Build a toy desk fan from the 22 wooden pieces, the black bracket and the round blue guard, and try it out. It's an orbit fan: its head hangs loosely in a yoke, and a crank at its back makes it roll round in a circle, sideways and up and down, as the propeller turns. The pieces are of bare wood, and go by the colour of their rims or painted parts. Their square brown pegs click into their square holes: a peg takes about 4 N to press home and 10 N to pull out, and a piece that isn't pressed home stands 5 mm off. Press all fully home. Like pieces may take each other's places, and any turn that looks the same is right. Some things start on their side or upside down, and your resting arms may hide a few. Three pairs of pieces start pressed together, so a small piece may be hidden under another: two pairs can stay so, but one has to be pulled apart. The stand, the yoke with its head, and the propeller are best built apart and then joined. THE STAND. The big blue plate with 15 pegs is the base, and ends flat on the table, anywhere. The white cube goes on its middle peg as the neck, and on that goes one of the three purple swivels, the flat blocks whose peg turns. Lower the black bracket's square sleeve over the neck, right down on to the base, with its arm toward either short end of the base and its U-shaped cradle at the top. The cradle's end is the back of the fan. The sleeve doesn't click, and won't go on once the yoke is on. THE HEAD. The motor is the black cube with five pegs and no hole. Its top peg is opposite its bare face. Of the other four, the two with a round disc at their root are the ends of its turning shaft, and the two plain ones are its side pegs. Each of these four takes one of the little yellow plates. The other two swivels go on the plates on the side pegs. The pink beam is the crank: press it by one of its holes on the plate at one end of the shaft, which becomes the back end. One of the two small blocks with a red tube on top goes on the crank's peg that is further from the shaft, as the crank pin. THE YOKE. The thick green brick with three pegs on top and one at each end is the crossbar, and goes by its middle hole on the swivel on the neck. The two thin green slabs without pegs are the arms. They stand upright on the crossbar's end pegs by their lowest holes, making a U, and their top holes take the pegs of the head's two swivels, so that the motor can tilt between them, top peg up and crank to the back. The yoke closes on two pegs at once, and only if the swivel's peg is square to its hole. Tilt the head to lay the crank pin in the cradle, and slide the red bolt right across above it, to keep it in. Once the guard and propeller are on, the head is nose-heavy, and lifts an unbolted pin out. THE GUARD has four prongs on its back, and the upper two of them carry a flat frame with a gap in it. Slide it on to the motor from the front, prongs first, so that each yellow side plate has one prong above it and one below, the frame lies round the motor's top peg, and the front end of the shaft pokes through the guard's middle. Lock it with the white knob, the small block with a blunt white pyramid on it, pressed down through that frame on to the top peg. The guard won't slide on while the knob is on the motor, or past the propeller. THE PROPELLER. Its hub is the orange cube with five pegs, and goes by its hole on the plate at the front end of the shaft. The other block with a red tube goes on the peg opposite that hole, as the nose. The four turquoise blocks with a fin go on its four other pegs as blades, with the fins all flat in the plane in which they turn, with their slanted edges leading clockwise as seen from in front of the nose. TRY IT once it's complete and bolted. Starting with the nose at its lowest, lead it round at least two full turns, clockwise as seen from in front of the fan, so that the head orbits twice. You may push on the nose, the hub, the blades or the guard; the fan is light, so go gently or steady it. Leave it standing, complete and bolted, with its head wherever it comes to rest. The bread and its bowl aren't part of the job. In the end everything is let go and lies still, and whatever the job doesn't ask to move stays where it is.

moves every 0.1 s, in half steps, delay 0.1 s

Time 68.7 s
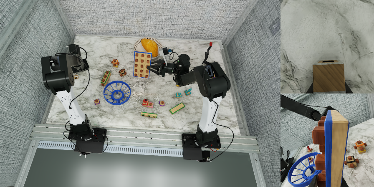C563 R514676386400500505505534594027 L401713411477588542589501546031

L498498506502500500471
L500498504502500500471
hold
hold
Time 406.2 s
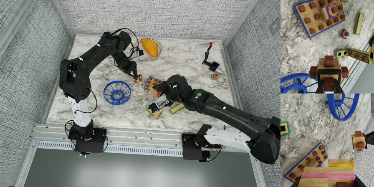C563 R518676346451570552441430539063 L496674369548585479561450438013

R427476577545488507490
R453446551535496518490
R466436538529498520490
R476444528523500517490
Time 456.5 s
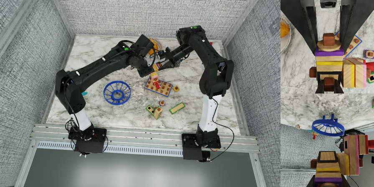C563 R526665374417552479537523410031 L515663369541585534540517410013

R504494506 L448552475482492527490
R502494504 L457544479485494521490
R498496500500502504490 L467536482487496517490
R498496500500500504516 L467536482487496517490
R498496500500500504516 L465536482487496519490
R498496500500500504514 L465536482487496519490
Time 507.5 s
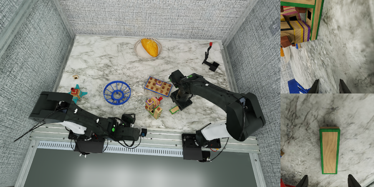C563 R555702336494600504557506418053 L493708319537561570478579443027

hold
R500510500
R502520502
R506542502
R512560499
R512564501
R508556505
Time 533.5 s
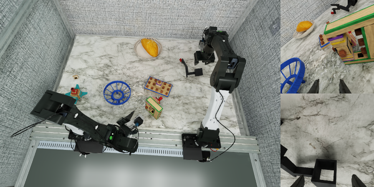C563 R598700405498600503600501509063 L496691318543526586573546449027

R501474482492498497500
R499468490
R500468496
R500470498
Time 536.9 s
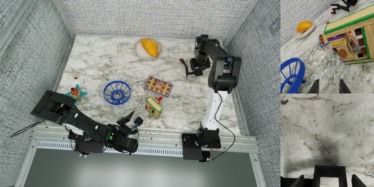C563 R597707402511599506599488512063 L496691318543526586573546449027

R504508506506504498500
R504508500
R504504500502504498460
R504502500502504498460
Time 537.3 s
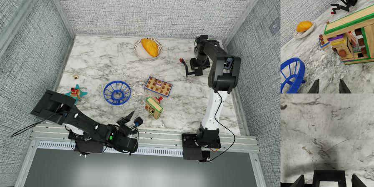C563 R597708403512599507599487511044 L496691318543526586573546449027

R502502500502504498460
R502500500502504500461
R500500500500502500461
R500502500500502500461
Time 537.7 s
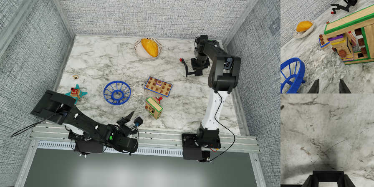C563 R597708403513599508599486510041 L496691318543526586573546449027

hold
hold
R500486500
R500472500
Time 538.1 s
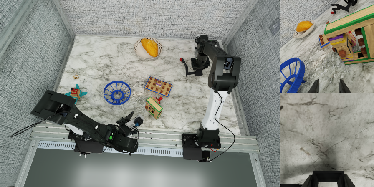C563 R597708403513599508599486509041 L496691318543526586573546449027

R500430500511490517490
R502390500522484535490
R500380502544466557490
R502392500561454570490
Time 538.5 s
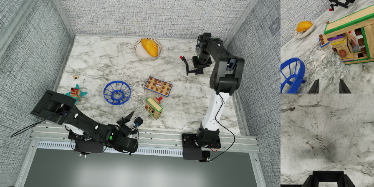C563 R598697403501599517599496513041 L496691318543526586573546449027

R494438498573440570490
R477468512586428565490
R466490526601422552490
R466486534615420543490
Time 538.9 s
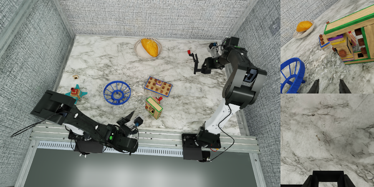C563 R603695396465584542591521535041 L496691318543526586573546449027

R472500538620428528490
R482514539619434518490
R488526535591452508490
R488530527560466504490
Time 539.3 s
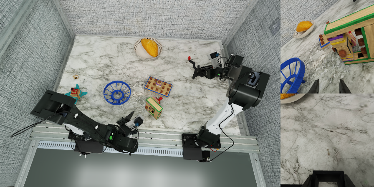C563 R601704398442554561576509564041 L496691318543526586573546449027

R489500521540476501490
R493482516530482500490
R493488508518486503490
R492496505512490505490
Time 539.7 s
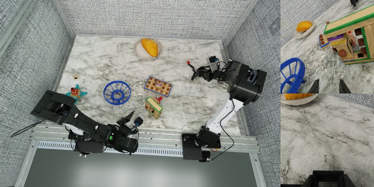C563 R600704400439547564572499569041 L496691318543526586573546449027

R492498503508490505490
R492500501508492505490
R494504498504492506490
R498502500504496504490
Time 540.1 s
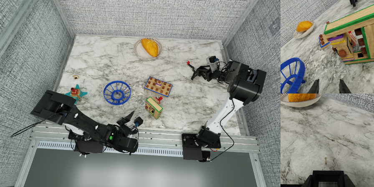C563 R599704400437544564570497571041 L496691318543526586573546449027

hold
R502496502
R502496502
hold
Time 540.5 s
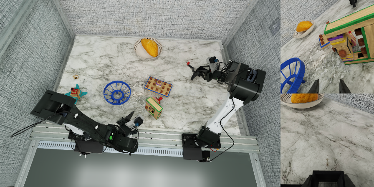C563 R599704400435542564569497572041 L496691318543526586573546449027

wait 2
R502506500
R502512500
R502514500
R500516500
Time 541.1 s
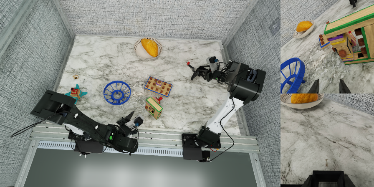C563 R600704400436542564569496572041 L496691318543526586573546449027

R500516498
R500516498
R500516498
R498516496
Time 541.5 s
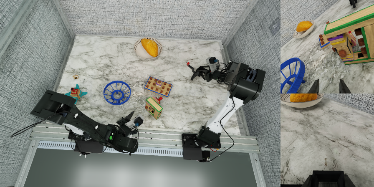C563 R600705401436542564569496572041 L496691318543526586573546449027

R498516496
R498514496
R498514496
R498512494
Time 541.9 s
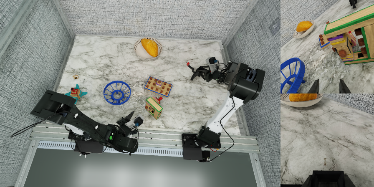C563 R600705401436542564569495572041 L496691318543526586573546449027

R498512494
R498512494
R498512494
R498510494
R498510494
R498508496
R500506498
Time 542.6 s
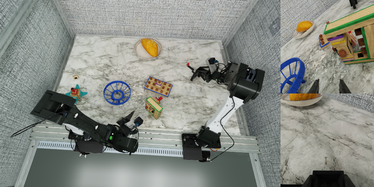C563 R600706400436542564569496572041 L496691318543526586573546449027

hold
hold
R500502500498500500520
R500502500498500500520
R500502500498500500518
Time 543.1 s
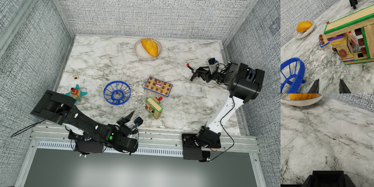C563 R599707400436542564569496572058 L496691318543526586573546449027

hold
hold
hold
hold
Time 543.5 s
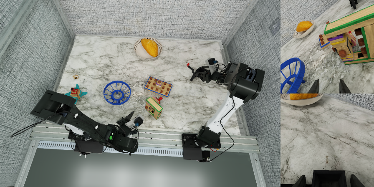C563 R599707400435542563569498572059 L496691318543526586573546449027

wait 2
R502498502
R502498504
R502498504
R502498502
hold
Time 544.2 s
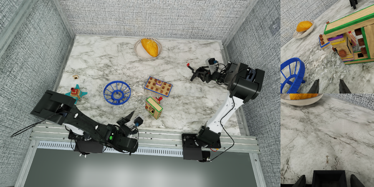C563 R599707400435543563569498572059 L496691318543526586573546449027

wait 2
R502488502
R502476504
R505454510
R509434511
R509426540480516499500
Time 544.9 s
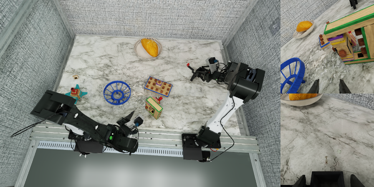C563 R600705401435543563569500572059 L496691318543526586573546449027

R508426566458530499500
R504442564440546502500
R489464545426554509500
R486492507419564513500
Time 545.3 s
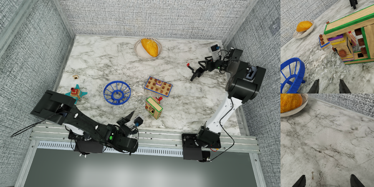C563 R601695413446556562579511560059 L496691318543526586573546449027

R493498490417570513500
R496498476421576511500
R496492468424578509500
R495490456430582504500
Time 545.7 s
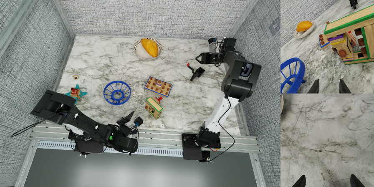C563 R599695414460576552592532523059 L496691318543526586573546449027

R497486448432586498500
R500484440437588494500
R506480435441590488500
R513498425443590484500
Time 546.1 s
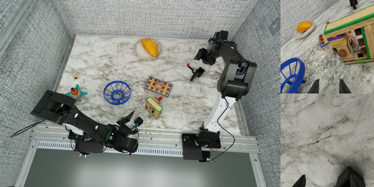C563 R596693409478590537592531477059 L496691318543526586573546449027

R521514419443592482500
R523532424449580481500
R524542430453566483500
R519532449467544486500
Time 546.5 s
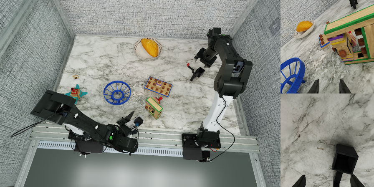C563 R597694402494597522580518443059 L496691318543526586573546449027

R514512465481526489500
R509498481492514493500
R505492490496508494500
R504492494498506494500
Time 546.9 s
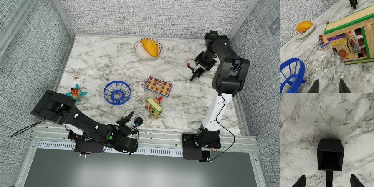C563 R598698397499599512572509431059 L496691318543526586573546449027

R504494494498504494500
R502496496
R500496498
R500496500
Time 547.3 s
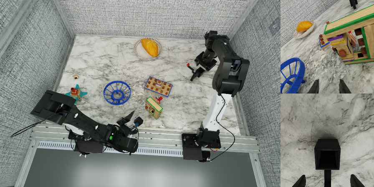C563 R599697396501599511571507430059 L496691318543526586573546449027

hold
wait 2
R502510502
R504520504
R509542509
